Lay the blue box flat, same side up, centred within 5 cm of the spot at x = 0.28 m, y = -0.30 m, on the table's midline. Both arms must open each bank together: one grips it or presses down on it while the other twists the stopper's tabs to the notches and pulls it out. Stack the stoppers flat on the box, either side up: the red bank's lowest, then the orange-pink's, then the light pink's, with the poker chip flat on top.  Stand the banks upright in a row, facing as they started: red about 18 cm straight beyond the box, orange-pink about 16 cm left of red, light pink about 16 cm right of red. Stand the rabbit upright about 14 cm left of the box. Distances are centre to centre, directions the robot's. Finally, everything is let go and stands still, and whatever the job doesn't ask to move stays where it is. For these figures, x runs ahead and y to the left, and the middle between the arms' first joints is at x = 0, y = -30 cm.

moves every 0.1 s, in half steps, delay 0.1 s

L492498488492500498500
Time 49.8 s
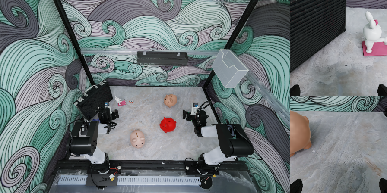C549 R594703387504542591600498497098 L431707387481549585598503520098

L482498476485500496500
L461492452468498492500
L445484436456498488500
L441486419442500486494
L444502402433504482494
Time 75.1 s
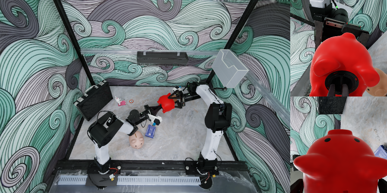C549 R544665377405529489529596503095 L529667370585480549535591477008

L505504497
L503504498
hold
hold
hold
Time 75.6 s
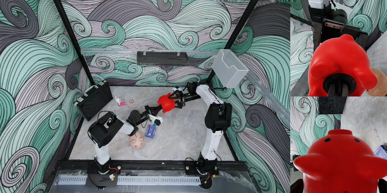C549 R544665377405529489529596503095 L529668369585480549535591477008

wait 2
L501502502501500502500
L505504504504498502500
L506502506
L508498504
L505492504
L505492504
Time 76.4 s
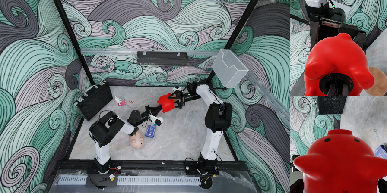C549 R544665377405530489530595503095 L530668370585481549534592478008

L505496504
L504498502
hold
hold
hold
L501498502500500500492
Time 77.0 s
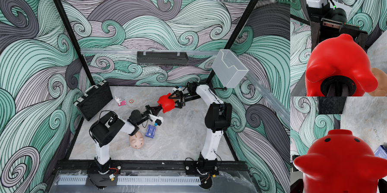C549 R544665377405530489530595503095 L531668370585480549534592478008

L501498502500500500492
hold
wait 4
L500498500466508482499
L500498500433516461499
L500498500405524444499
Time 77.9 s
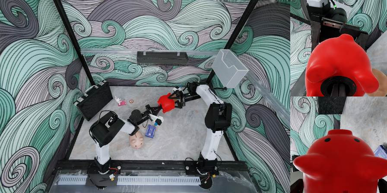C549 R544665377405530489530595503095 L531668370585481550538587469001

L500498500390528436499
L499498498382530432499
L501498497380532429499
L499498498392528435499
L499498498403526442499
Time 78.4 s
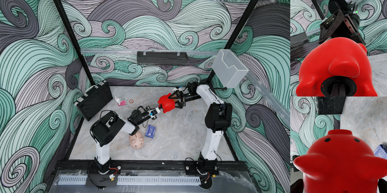C549 R545665377405530490530595502095 L531669370585482549553530421001

R498496501 L498496497435518460499
R497498499 L498496497459512475499
R497496499 L496496498481506486499
R497498499 L496496498490504492499
R497496499 L496496498496502493499
